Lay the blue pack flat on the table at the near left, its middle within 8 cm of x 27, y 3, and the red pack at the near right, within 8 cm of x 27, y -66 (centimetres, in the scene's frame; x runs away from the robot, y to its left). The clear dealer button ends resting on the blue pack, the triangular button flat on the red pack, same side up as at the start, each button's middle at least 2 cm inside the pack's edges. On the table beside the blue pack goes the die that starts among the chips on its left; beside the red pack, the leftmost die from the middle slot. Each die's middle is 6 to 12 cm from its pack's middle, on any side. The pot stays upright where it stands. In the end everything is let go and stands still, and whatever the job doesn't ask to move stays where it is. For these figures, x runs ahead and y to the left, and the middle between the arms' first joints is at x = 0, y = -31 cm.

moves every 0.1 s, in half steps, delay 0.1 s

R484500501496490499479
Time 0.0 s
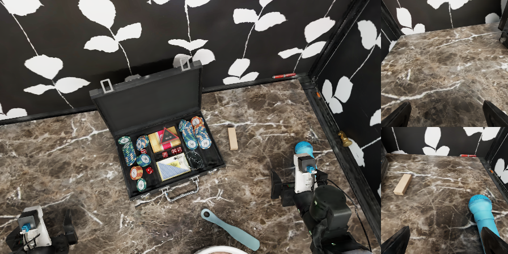C561 R567671312491544589599495512093 L408673281475541587597514521092

R469500504492480498479
R448498506486466497489
R429492511482456499500
R418490511480448498500
R412496503476444497500
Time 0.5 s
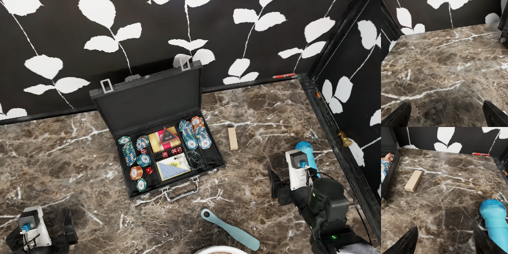C561 R560670315478551583596495529072 L408673281475541587597514521092

R411506497474442497500
R410516493470442496500
R411520489468442496500
R411518487468442496500
R413514485470440496500
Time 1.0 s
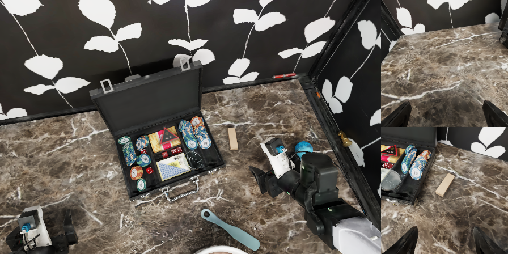C561 R544669317455561565581499558072 L408673281475541587597514521092

R416514484470440496500
R416514480468440496500
R417512476468442496500
R417512474468442498500
R418512470466442497500
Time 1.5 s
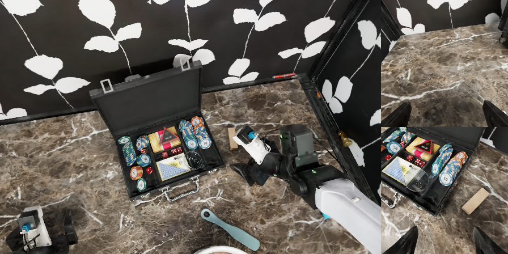C561 R529669320440570538558505581072 L408673281475541587597514521092

R420516470466442497500
R419518468466444497500
R423526469468452498500
R432530471472462499500
R445530471474472499500
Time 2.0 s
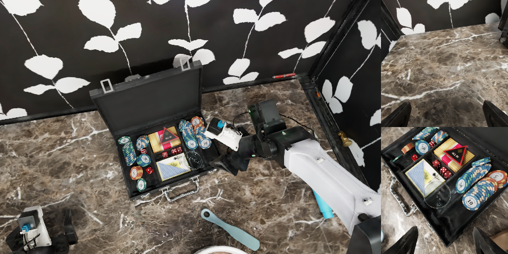C561 R514671323435575511532514594072 L408673281475541587597514521092

R458522474478478500500
R465518481483486503500
R471514484485490503500
R474516485487494504500
R474514489489494504500
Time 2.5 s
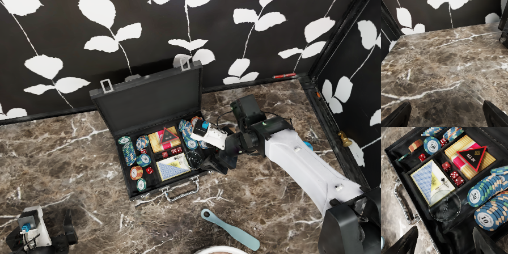C561 R508675322436576502525519595072 L408673281475541587597514521092

R476514489489496504500
R475512493491496504500
R475512493491496504500
R477510491491496504500
R480506490491498504500
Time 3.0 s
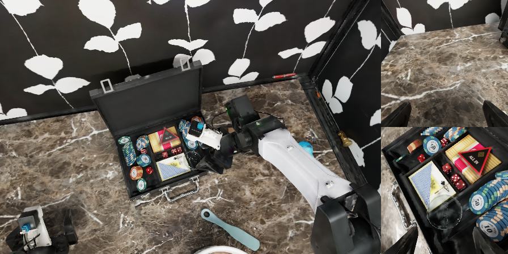C561 R505677323436576501524519595072 L408673281475541587597514521092

R484504489491498504500
R488502489491498504500
R487502491491498504500
R487502491491498504500
R488504489491498504500
R490504488489498504500
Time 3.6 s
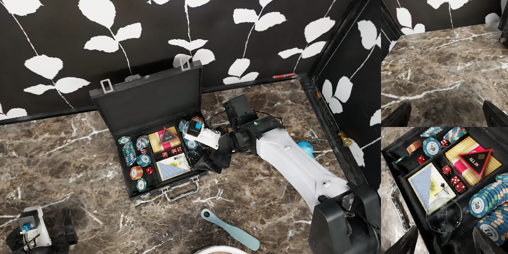C561 R505677323435576501524519595072 L408673281475541587597514521092

R490506488489498504500
R490506488489498504500
R491506486489498504500
R491504486489498504500
R491504486489498504500
R491504486489498504500
R491504486489498504500
R491504486489498504500
R490504488491498502500
R494502489494500501500
R495500493
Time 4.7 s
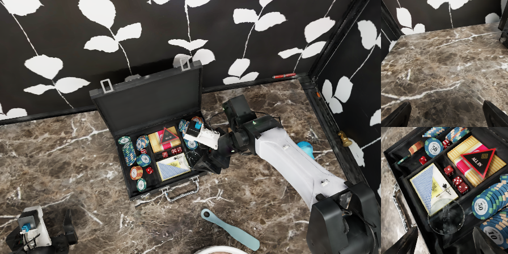C561 R504678322435576498523523595072 L408673281475541587597514521092

R497500495
hold
hold
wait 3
R496502499500494500500
R496504501503490496500
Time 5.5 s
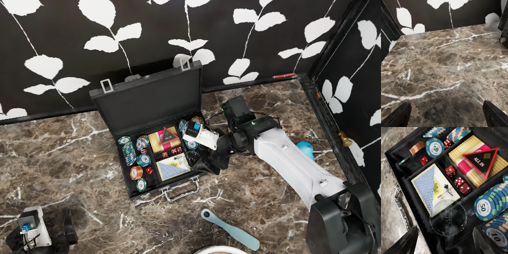C561 R503678322435576497523524594072 L408673281475541587597514521092

R493506503505484495500
R493510503507482493500
R496512501507480493500
R498514500506480491500
R500516500506480491500
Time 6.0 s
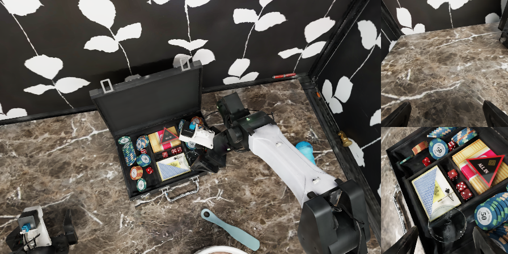C561 R501678323436576494515521597072 L408673281475541587597514521092

R502516500506482489500
R502518498506482489500
R502520498506482489500
R504524499506486489500
R507528497504490491500
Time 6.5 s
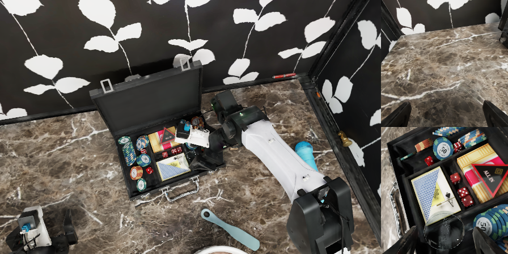C561 R499680324438578490505517598072 L408673281475541587597514521092

R507528497504494491500
R506526501503496493500
R506522503503498493500
R507520503503498493500
R507518503503498493500
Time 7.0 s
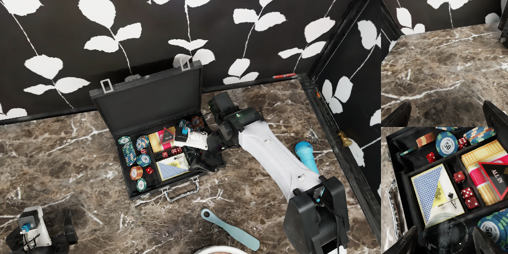C561 R498682323439578488503517598072 L408673281475541587597514521092

R509516504503498493500
R509514504503498493500
R507514503503498493500
R507512505505498495500
R507512505505498495500
R507512505505500495500
R507512503503500494500
R509512504503500494500
R509510504503500494500
R507512503503500494500
R509512504503500494500
R509510504503500494500
R509512504503500494500
R509512504503500494500
R509510504503500494500
R507510503503500494500
R509510504503500494500
R509512504503500494500
R509512504503500494500
R509510504503500494500
R507510503503500494500
R507510503503500494500
R509510504503500494500
R509512504503500494500
R509512504503500494500
R509510504503500494500
R509510504503500494500
R509510504503500494500
R507510503503500494500
R509510504503500494500
R507510503503500494500
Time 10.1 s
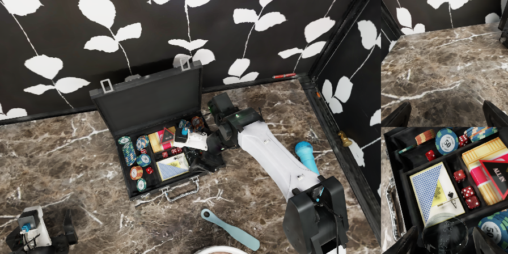C561 R499683323440579489503517599072 L408673281475541587597514521092

R508510502503498494500
R508510502
R508510502
R506510501
R506508501
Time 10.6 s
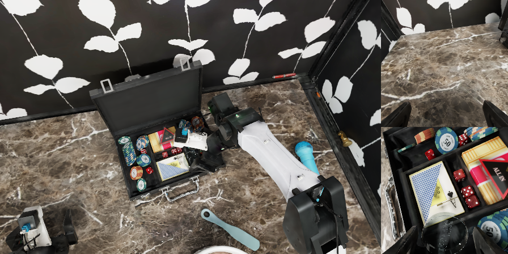C561 R499683323440579489503516599072 L408673281475541587597514521092

R506508501
R504508501
R504506501
R504506501
R504506501
R504506501
R504506503
R504506503
R502506500
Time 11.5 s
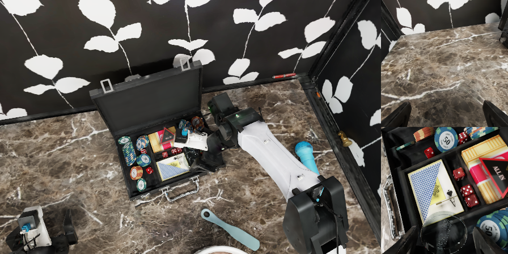C561 R499683323441580489503515599072 L408673281475541587597514521092

R502506500
R502504502500500498476
R502506500500500498476
R502504500500500498487
R502504502500500498491
R502506502500500498491
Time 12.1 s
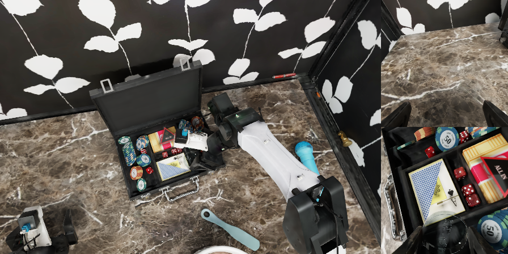C561 R499683323441580489503516599059 L408673281475541587597514521092

R502504502500500498491
R501504504
R501504504
R501504504
R501504504
R501504504
R501504504
R501504504
R501504504
R501504504
R501504504
R501504504
R501504504
R502504502
R502504502
R502504502
R502504502
R502504502
R502504502
R502504502
R502504502
R502504500
R502504500
R502504500
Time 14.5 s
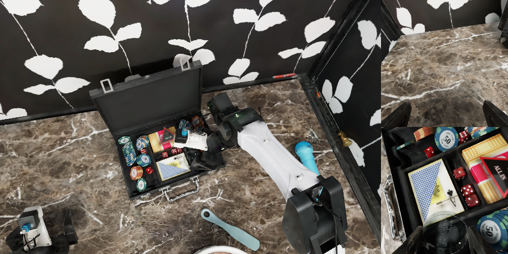C561 R499683323441580489503516599059 L408673281475541587597514521092

R502504500
R502504500
R502488498504502491490
R502474498508502481490
R494464497511502474490
R487454493516502472490
R474466485515504474490
R468482477514506472490
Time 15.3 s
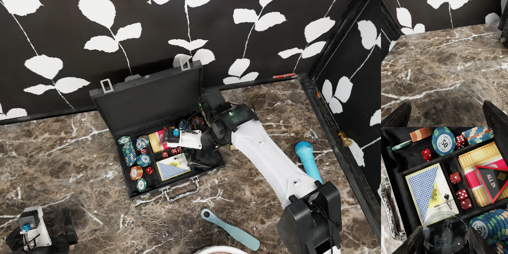C561 R496679324453588496502506600058 L408673281475541587597514521092

R461482478517506475490
R458476488520508480490
R473482495517508485490
R479488502514510489490
R484494507514510492490
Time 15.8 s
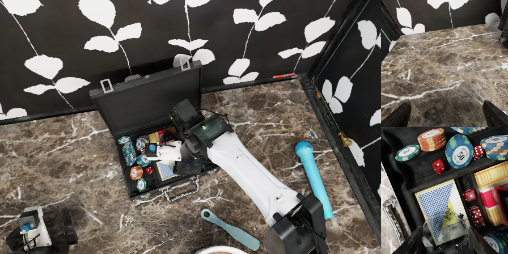C561 R488680318467594504501496600058 L408673281475541587597514521092

R484494509513508494490
R482496509511506498490
R485500505506504499490
R487504506504504503490
R490504508503506505490
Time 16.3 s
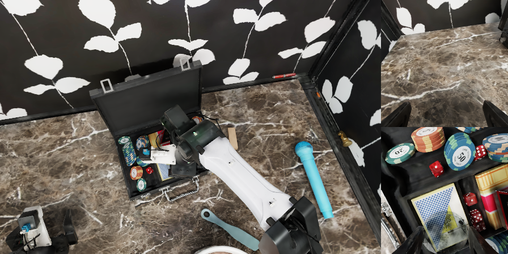C561 R487682318472596509503492600058 L408673281475542587597514521092

R490500508505506505490
R493498505503504505490
R494496501
R494496501
R494496501
R494496501
R494496501
R494496501
R494496501
R494494501501504504514 L519492508496510501476
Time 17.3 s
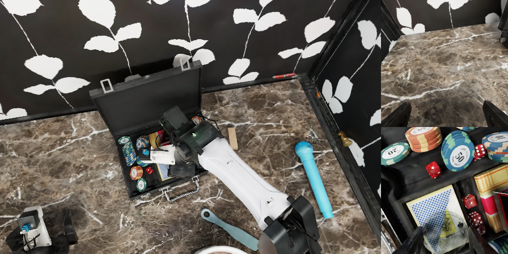C561 R487683319471595510504491600058 L408673281475542587597514521092

R494492501501504504513 L536484515491520502476
R496476499501502504509 L560470526487534504488
R498462498 L576450539489544504500
R498460498 L561456532491536504500
R513438496503512507500 L564472525487538504500
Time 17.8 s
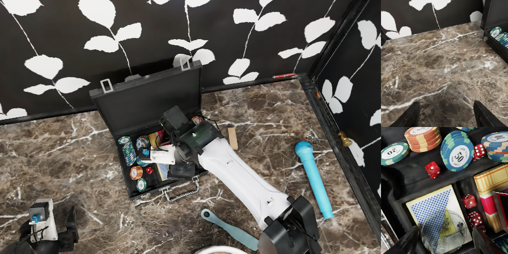C561 R487682319471595511504490599071 L417668286489546588599516505069

R530422494500520508500 L569482522481540504500
R532420492500520508500 L563480520485536503500
R543408498508532514500 L570474528487540504500
R563420502509544516500 L576482527483546505500
R578432507509554518500 L589486536481552504500
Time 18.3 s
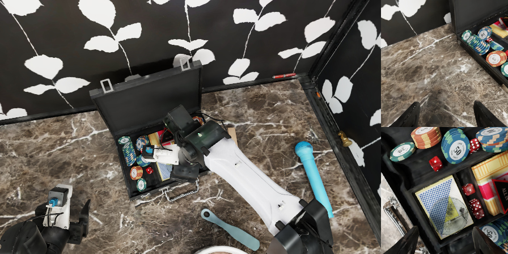C561 R494678315473596510515494599071 L428665290506554584597517482069

R573430524516558523500 L595496537477556504500
R567432531519560526500 L595510533475556505500
R566434527519560526500 L596516529473556505500
R540438526518544524500 L569514513481542502500
R540438526518544524500 L569512513481542502500
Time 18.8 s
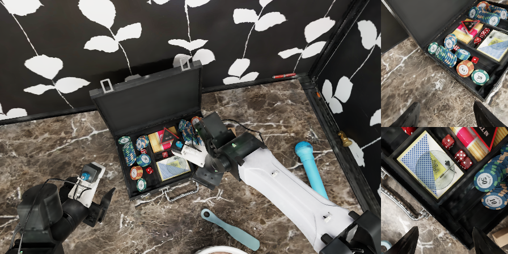C561 R509675315474594521546493588071 L445665300529564571586516451069

R548440524516548523500 L573512514479546502500
R542446516513540519500 L559506520485538501500
R551442520515544519500 L570506518484542501500
R555440521516548521500 L575510513479544502500
R547448511515538517500 L560506514484536501500
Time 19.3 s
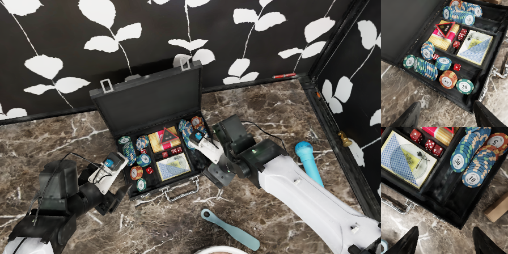C561 R518673315474592530566494575071 L455666306541571557573512433069

R554444515515542519500 L567508511484542501500
R556444517517546520500 L572512508477546502500
R546450513515538517500 L559508510484538501500
R552448514515542517500 L566514505480540500500
R556448515517546520500 L572520496475544501500
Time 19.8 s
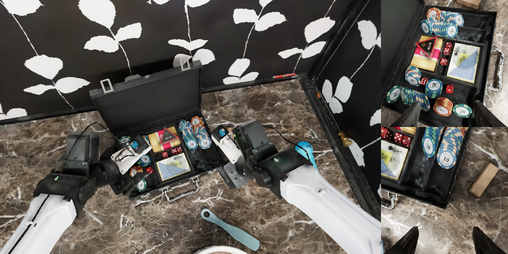C561 R528671316478590537581496559071 L466667312550576542556508418069

R547452511515538517500 L560514504480536500500
R542452514515534515500 L558526493482530499500
R529452516516528513500 L551536481480524498500
R526458511514524513500 L550532495484522497500
R527458509514522513500 L547530499486520497500
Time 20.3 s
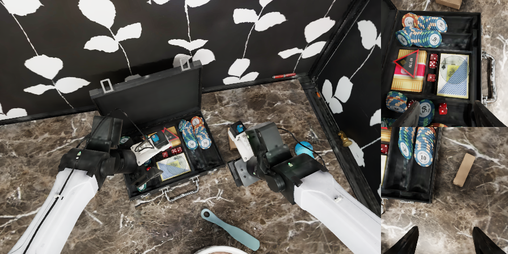C561 R535670316482589542590498543071 L477671317555579528542503409069

R520458510514516511500 L540526494488514498500
R513458509515512509500 L533522490491510496500
R508458510515508509500 L527518489493508497500
R507460507513508509500 L522516494495506495500
R507460507513506509500 L521514498495504495500
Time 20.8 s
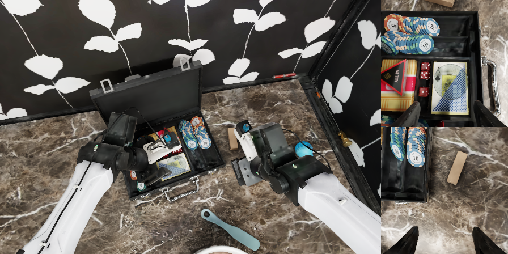C561 R537670316482588543592499539071 L481676317555580522537500407069

R507460507513506509500 L523514498497504495500
R507460507513506507500 L524514501497504495500
R507460507513506507500 L522510502497504495500
R507460507513506507500 L518506501497502495500
R507460507513506509500 L512502500
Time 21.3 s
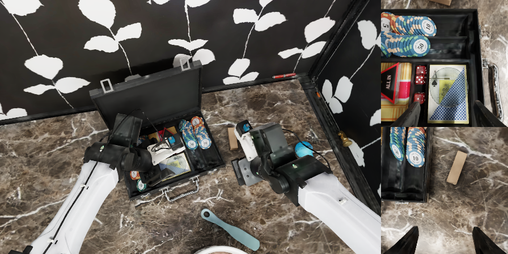C561 R537670316483588543592499539071 L484678318556580521536500407069

R507460507513506509500 L511500498
R504464509511506506500 L511500498
R503472507509504506500 L511500498
R503478505507504505500 L511500498
R503478505507504505500 L509500498
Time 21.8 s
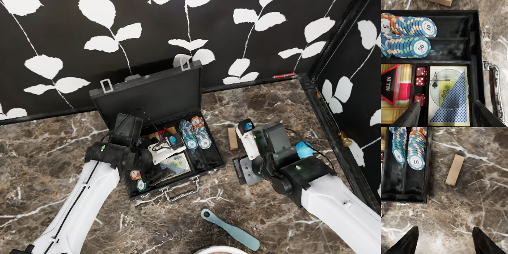C561 R537667316482587545593500538071 L484678318556580521536499407069

R503478505507504505500 L505502497
R503476505507504505500 L501502496
R503478505507502505500 L499500496
R503478505507502503500
R503478505507502503500 L499502496
R503478505507502503500 L499502496
R503478505507502503500 L499502496
R503476505507502503500 L499502496
R503478505507502503500 L499502496
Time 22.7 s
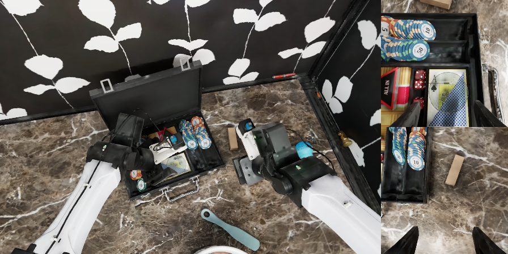C561 R537667316482587546593500538071 L485678318557579521536498407069

R503484505506502503500 L499502496
R503490505 L499502496
R504494503
R504494503
R502494502
